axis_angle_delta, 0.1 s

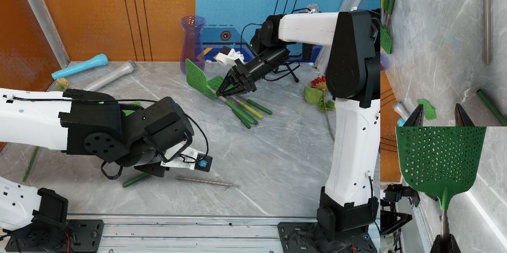R 339 -83 151, -23 81 -54, 44 -41 -80, 9. L 159 52 127, 59 -24 -77, -73 25 -64, 33. Camera -157 -1 541, 68 1 -73, 1 -100 0

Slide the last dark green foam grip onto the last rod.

right position: 3.2 -5.5 -2.6; rotation: -0.84 -0.47 0.28 20.2; gripper: 0.0
left position: 0.0 3.6 -2.2; rotation: 0.19 0.55 0.82 22.2; gripper: 3.2
